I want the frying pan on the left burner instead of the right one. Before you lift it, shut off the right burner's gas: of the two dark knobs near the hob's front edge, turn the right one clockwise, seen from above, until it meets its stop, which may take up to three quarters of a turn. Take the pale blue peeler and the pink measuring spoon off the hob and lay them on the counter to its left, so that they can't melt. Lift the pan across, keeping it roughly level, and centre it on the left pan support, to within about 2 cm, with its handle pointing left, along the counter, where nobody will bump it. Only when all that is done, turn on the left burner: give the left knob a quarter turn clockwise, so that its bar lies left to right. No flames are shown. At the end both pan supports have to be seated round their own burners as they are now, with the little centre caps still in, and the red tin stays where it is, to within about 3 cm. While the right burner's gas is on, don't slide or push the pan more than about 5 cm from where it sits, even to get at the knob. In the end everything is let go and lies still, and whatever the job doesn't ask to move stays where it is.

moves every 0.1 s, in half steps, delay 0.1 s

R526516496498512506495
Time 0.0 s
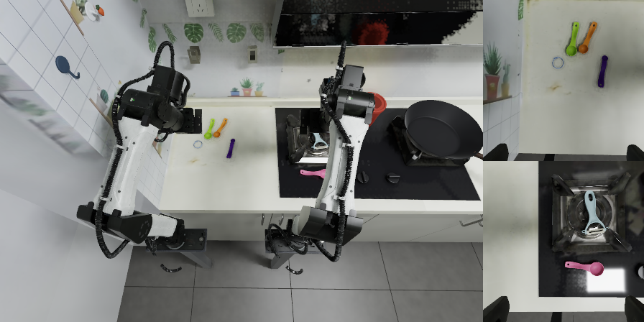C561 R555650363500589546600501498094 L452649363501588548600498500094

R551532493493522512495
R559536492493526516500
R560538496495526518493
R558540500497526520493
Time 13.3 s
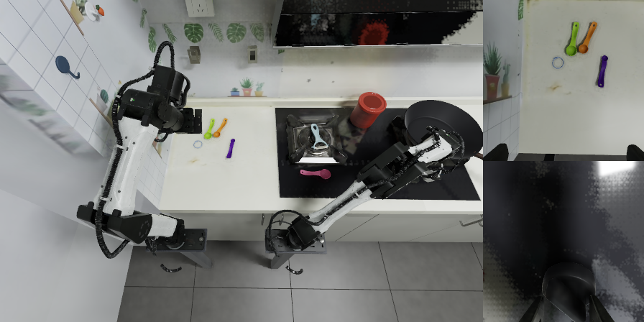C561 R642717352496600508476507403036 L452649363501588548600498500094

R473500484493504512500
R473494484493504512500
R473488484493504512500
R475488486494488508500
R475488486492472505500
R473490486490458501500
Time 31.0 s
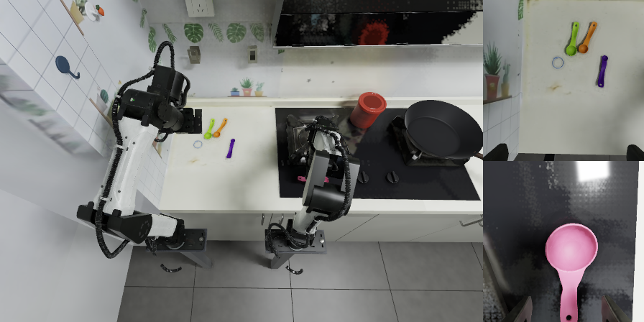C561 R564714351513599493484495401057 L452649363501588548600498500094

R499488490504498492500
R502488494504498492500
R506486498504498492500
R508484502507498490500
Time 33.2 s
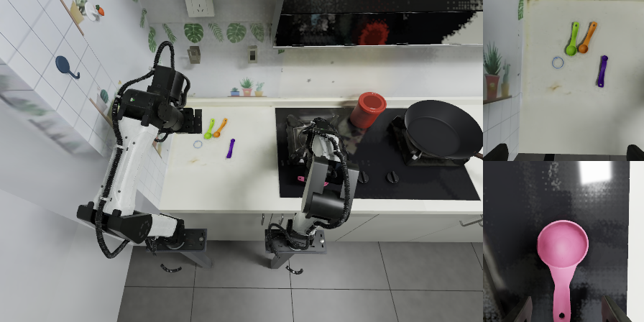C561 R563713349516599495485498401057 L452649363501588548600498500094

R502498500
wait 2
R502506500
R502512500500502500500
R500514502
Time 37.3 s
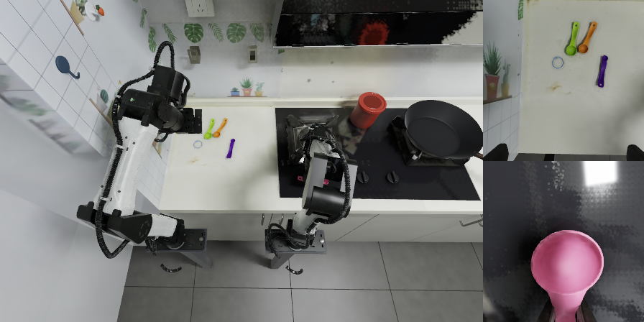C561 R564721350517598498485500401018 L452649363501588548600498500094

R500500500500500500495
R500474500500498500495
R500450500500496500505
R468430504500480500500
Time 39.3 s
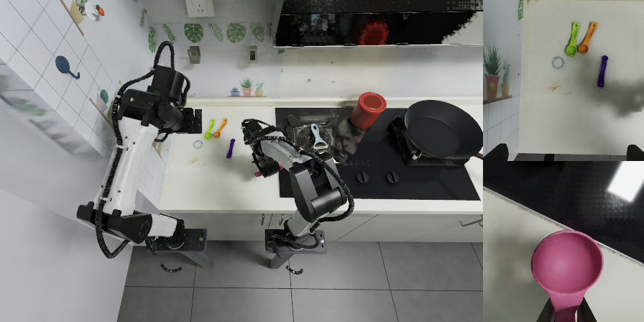C561 R520710355515598510542503409018 L452649363501588548600498500094

R447514509496482498500
R467524512500488498500
R479532515500490500500
R481540513500488498500
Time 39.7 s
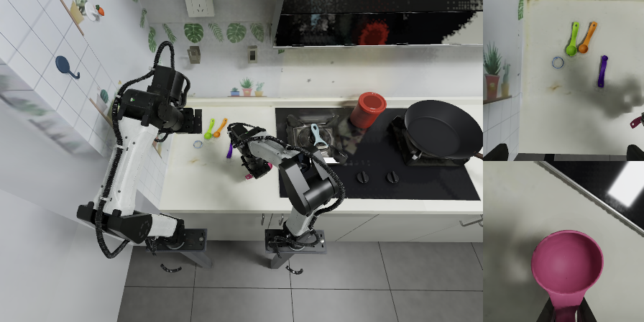C561 R511712355515598510553501415018 L452649363501588548600498500094

R483544509498486498500
R488542503498486498500
R494534502498488498500
R498530502498492496500
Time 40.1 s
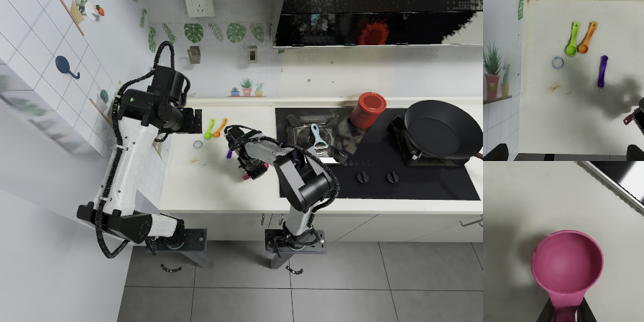C561 R508716356514598512556502417018 L452649363501588548600498500094

R500532502496494496500
R502534500496494496500
R504538498494496496500
R504534496496496496500
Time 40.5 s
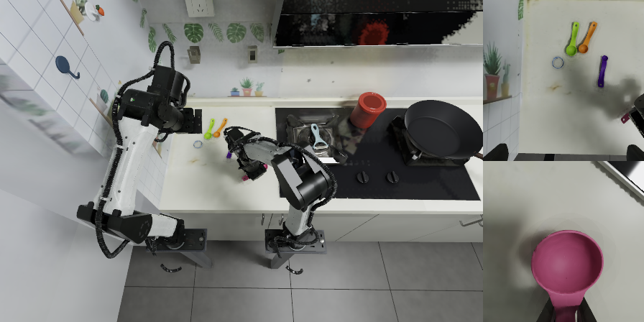C561 R507718357513598513558503418018 L452649363501588548600498500094

R502528498496496498531
R502522498496496498531
R502518498496496498517
R504518498494496496500
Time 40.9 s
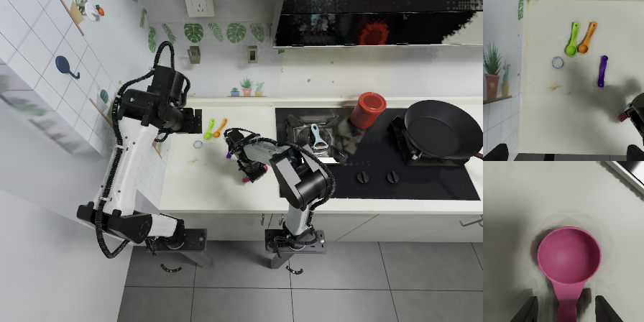C561 R507720357513598513558503418047 L452649363501588548600498500094

R504518496494496496500
R504518496494496496500
R504516496494496496500
R504516496494496496500
R504516496494496496500
R504516496494496496500
R504516496494496496500
R504514496
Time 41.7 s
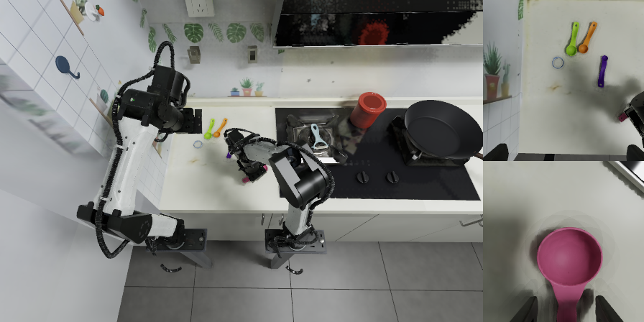C561 R508721357514598512558502419047 L452649363501588548600498500094

R502506500
hold
hold
hold
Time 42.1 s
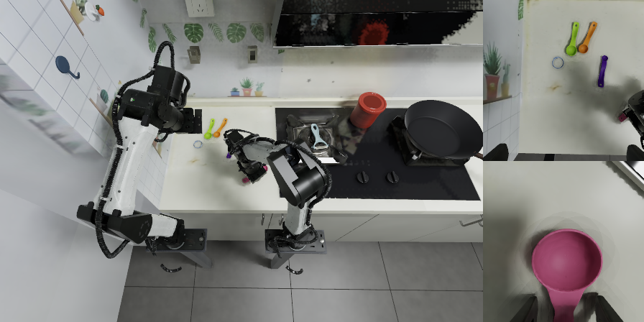C561 R508722357515598511559500420047 L452649363501588548600498500094

R502464502500494502500
R506426504500486502500
R527398520498472502508
R544378535498460504508
R568398540496458504506
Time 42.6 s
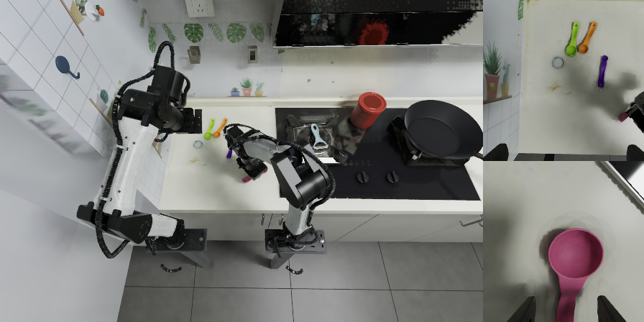C561 R509715359514598513566500425052 L452649363501588548600498500094

R576428535492456502500
R572450529490456501500
R564458532492456505500
R560462542496458508500
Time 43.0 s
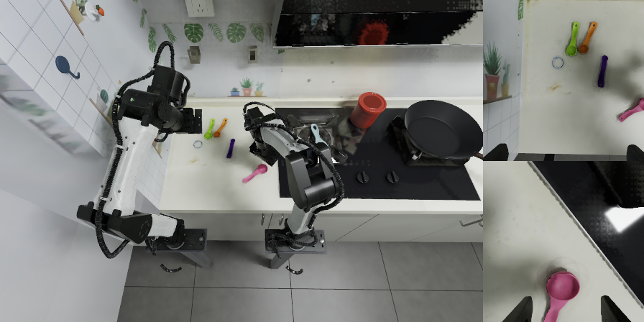C561 R522706367514598513578498438056 L452649363501588548600498500094

R559468546496460508500
R538478532496468508500
R538484534496468508500
R542486537495468510500
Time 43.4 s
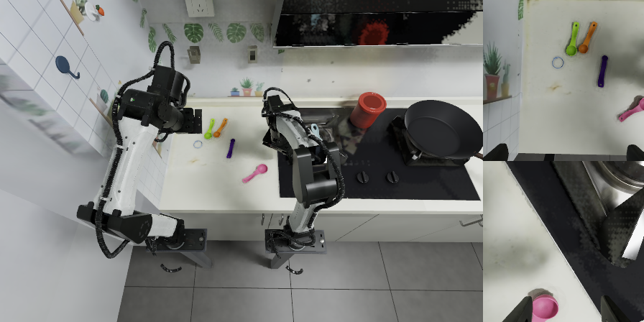C561 R532702375512598514587497450056 L452649363501588548600498500094

R557484550497466510500
R542484539497474510500
R538484538497472510500
R540484541497468510500
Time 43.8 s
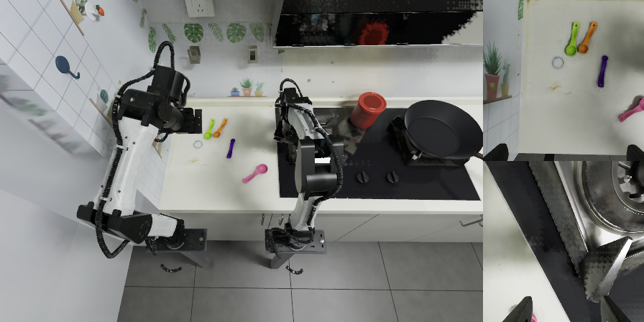C561 R542701381510599514592496461056 L452649363501588548600498500094

R553482549499466510500
R542486537499476510500
R540486535499474510500
R540484539499470510500
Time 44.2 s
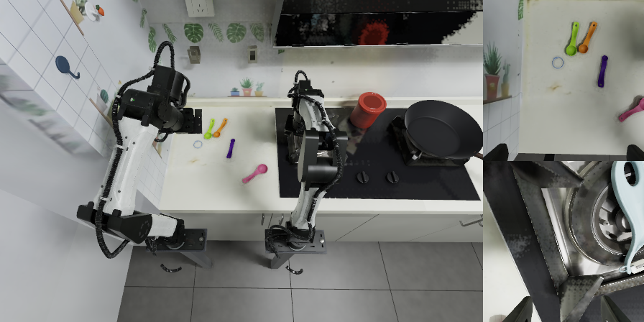C561 R551700388508599514596495473056 L452649363501588548600498500094

R551482551501466510500
R542486537501476510500
R542488535501474510500
R538490534499470512500
